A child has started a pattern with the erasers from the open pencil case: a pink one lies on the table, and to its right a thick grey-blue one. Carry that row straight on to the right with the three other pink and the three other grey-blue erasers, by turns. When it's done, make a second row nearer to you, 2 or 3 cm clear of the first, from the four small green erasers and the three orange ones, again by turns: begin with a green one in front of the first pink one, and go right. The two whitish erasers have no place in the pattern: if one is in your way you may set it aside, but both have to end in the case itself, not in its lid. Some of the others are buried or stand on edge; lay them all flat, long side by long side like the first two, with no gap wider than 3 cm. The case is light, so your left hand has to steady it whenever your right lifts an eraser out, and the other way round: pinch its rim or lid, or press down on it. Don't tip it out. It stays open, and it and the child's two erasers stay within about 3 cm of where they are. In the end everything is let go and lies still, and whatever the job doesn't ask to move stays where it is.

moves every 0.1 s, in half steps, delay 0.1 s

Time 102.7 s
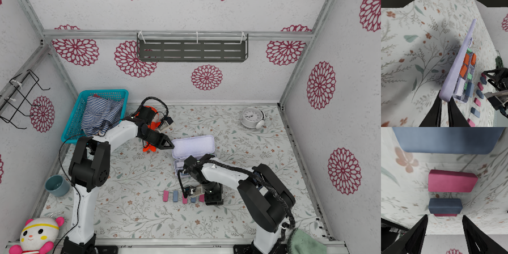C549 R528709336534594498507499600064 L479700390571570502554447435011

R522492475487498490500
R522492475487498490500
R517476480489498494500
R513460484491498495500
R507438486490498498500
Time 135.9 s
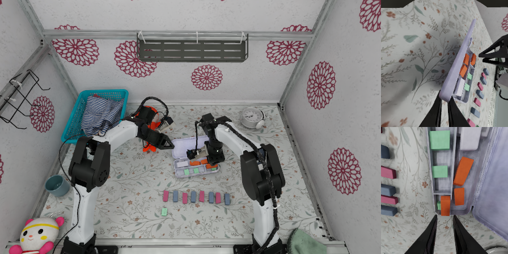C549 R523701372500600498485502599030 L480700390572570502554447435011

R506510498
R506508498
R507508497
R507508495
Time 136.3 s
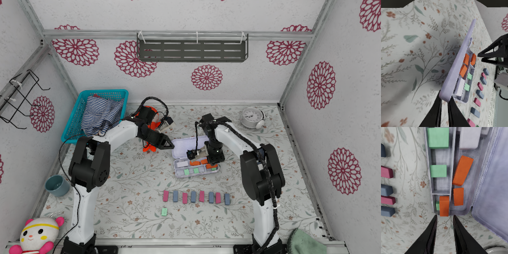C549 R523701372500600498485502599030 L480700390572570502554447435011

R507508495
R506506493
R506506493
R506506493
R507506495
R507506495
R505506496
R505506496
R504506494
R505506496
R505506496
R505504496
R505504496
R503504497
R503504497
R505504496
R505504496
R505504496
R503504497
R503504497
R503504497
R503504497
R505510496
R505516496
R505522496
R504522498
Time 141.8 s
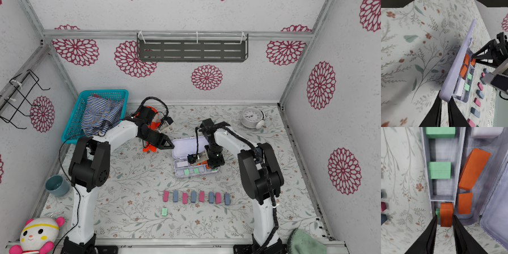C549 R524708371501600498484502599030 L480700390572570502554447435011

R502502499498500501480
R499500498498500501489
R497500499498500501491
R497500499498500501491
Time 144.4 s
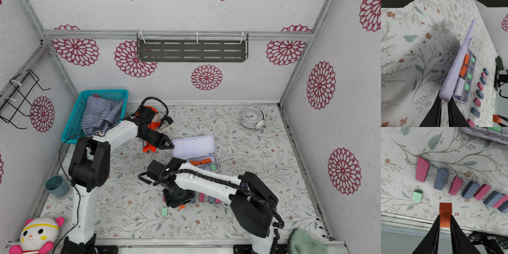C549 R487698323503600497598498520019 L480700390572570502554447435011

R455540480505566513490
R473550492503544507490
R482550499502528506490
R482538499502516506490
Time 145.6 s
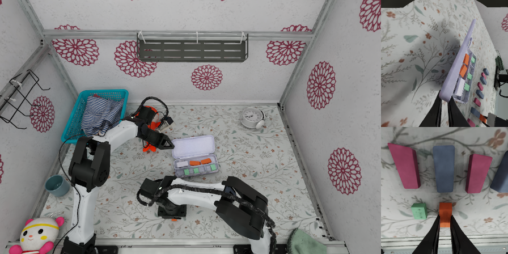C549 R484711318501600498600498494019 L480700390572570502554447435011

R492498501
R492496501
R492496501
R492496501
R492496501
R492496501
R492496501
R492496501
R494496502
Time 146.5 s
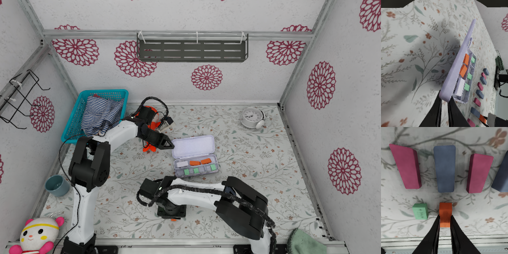C549 R483711318501600498600499492019 L480700390572570502554447435011

R496498502
R496496502
R496498502
R498496501
R498496501
R498496501
hold
R498496501
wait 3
R498498501500498500514
R498498501498498501514
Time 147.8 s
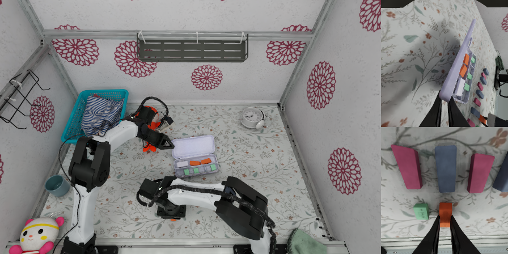C549 R483711318500600498600500492021 L480700390572570502554447435011

R498498501498500501511
R496498502
R496498502
R496498502
R491478504502498504500
R485460506503498507500
R486436508503498507500
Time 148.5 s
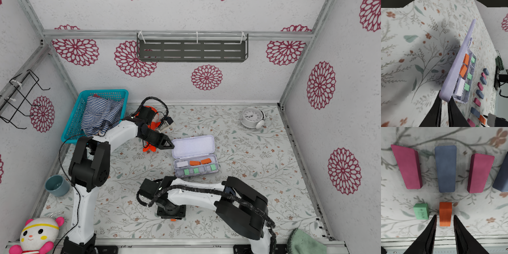C549 R483710318500600498600500492031 L480700390572570502554447435011

R488416507503498507500
R508402525502496506500
R525396539502492504500
R553420579503486501500
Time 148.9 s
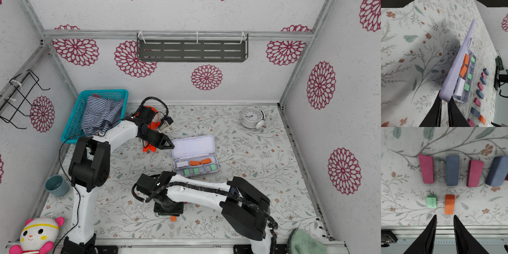C549 R481700320497600499600503493031 L480700390572570502554447435011

R573446610504480500500
R581468629507474501500
R578476636510468504500
R566478639515464509500
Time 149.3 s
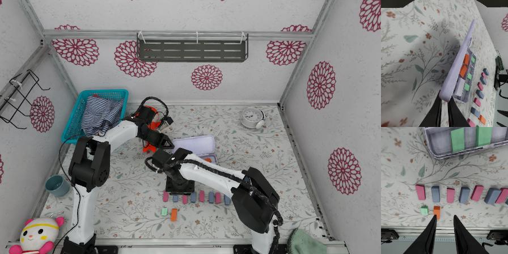C549 R494695339497600499600503497031 L480700390572570502554447435011

R560480642517462508500
R548498627517464508500
R537518612514468507500
R523538579512472502500
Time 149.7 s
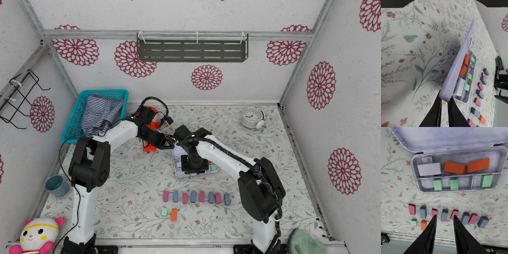C549 R504694358494600505599506509031 L480700390572570502554447435011

R512546558511478500500
R501544539512482497500
R502544525510488493500
R505540517508492492500
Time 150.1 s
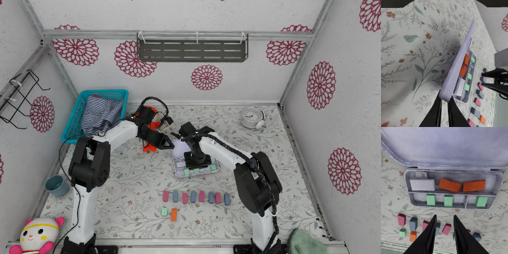C549 R505700364493600507598505518031 L480700390572570502554447435011

R504532514506496493500
R503522512505496496500
R504514509
R503512507
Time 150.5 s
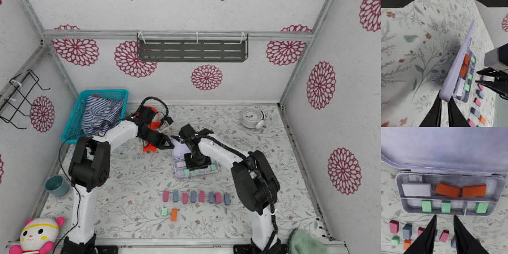C549 R506703365495599509598503518031 L480700390572570502554447435011

R503512503
R503512503
R503512503
R503512503
R503512503
R503510503
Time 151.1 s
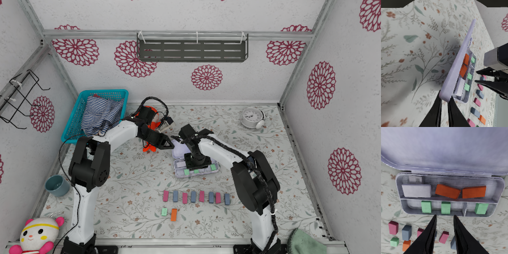C549 R506703365495599510598503519031 L480700390572570502554447435011

R503508501
R501504502
hold
hold
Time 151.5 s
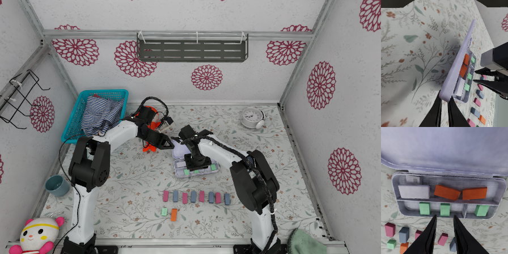C549 R506704366496599510598502520031 L480700390572570502554447435011

hold
R500506500
R498512501503500501500
R499518498
R500520500
R497518503503500503500
R496512506
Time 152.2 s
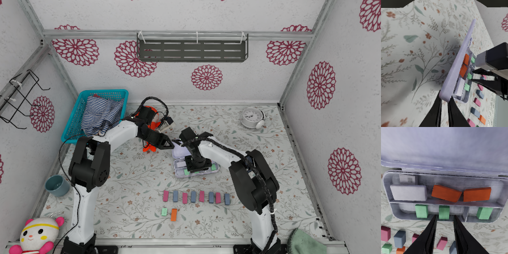C549 R506707365496599510598502520031 L480700390572570502554447435011

R497512503
R497512503
R496512502
R498510501
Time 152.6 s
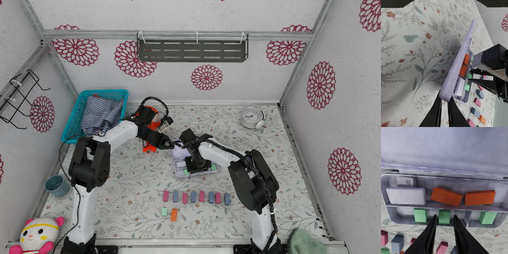C549 R506709366495599511598502520031 L480700390572570502554447435011

R498506501
hold
hold
hold
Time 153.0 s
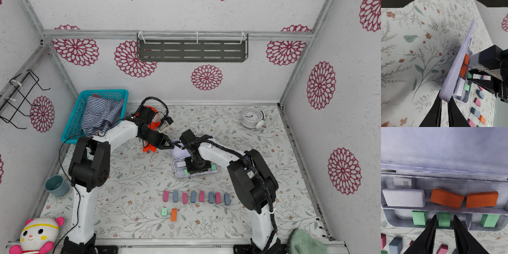C549 R506710366495599512598502520031 L480700390572570502554447435011

hold
hold
R499500498500500500478
R500500500500500500478
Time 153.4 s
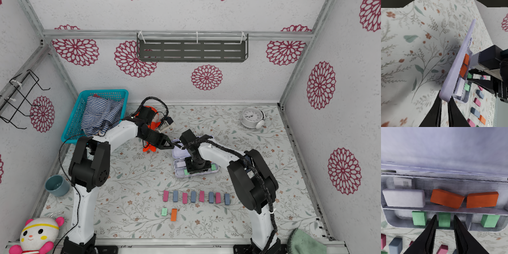C549 R506710366495599512598502520022 L480700390572570502554447435011

R500500500500500500488
R500500500500500500493
R500500500500500500493
R500500500500500500493
R495482504503500501490
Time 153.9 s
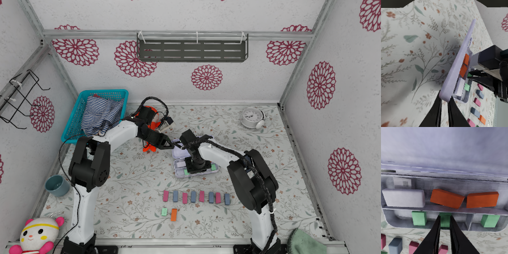C549 R506710366495599512598502520017 L480700390572570502554447435011

R492464508506500504490
R492444508506500504490
R492426508506500504490
R490406491503502503490
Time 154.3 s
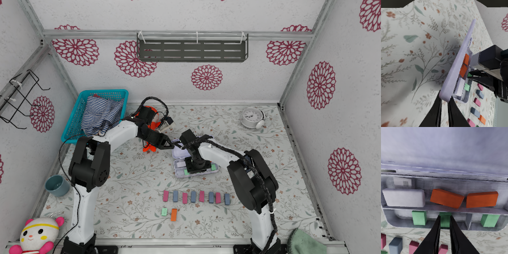C549 R506709366496599511598502520017 L480700390572570502554447435011

R490394476503504501490
R479400431501512502490
R468412394501520502490
R461436362500528504490
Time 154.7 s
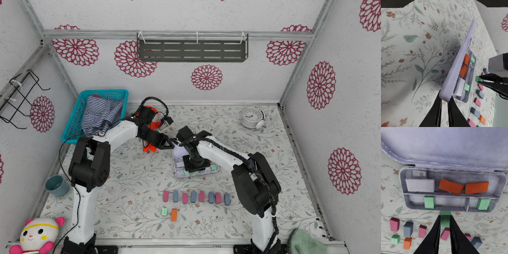C549 R502699359496599511598502519017 L480700390572570502554447435011

R462462344497534503490
R465482347496540502490
R463488357497544503490
R467504388499542507490
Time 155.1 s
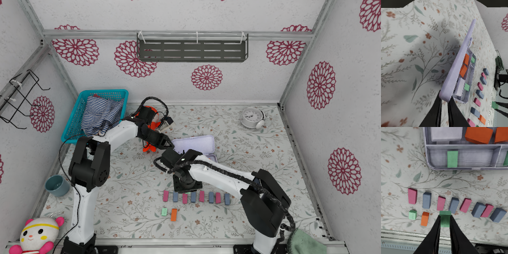C549 R494697332498600508599501510017 L480700390572570502554447435011

R473518411499540509490
R483530449501532508490
R486534478504526509490
R490530498508518508490
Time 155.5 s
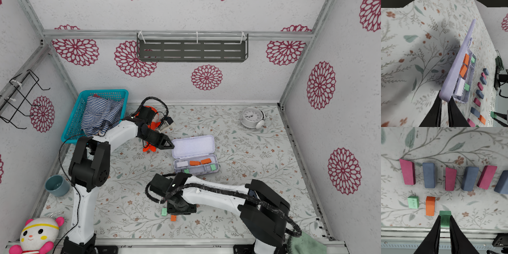C549 R491704319499600506600501498017 L480700390572570502554447435011

R495532504510512502490
R499528509511508500490
R501528508509504496490
R503518507507504497490
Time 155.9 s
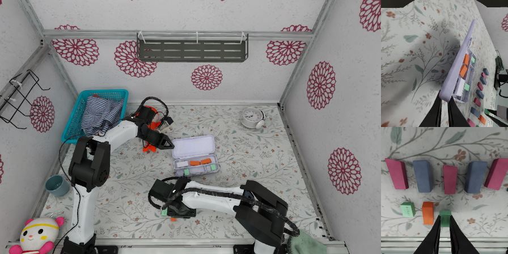C549 R492709319499600509600501494017 L480700390572570502554447435011

R503510507507504497490
R502502506506504498490
R504500505
R504500505
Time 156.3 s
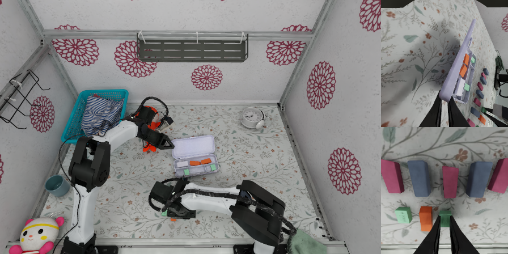C549 R491711320500599511600501494017 L480700390572570502554447435011

R505498502
R505498502
R505498502
R505498502
R505498502
R505498502
R504498500
R504498498
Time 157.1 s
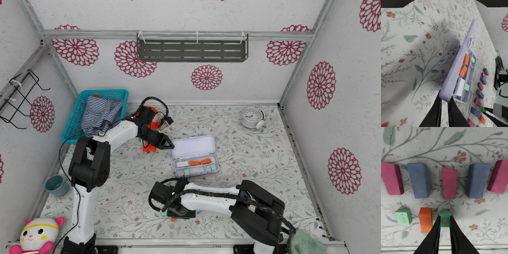C549 R492711320500599512600501493017 L480700390572570502554447435011

R504498498
R504498498
R504498498
R504498498
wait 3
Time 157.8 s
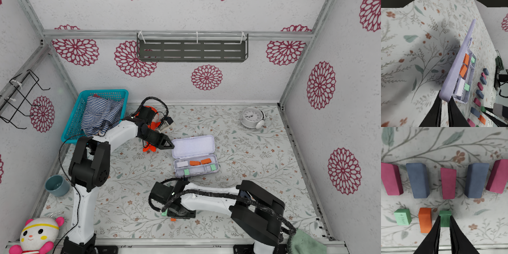C549 R492711320501599512600500492017 L480700390572570502554447435011

hold
hold
hold
R498498501501500502514
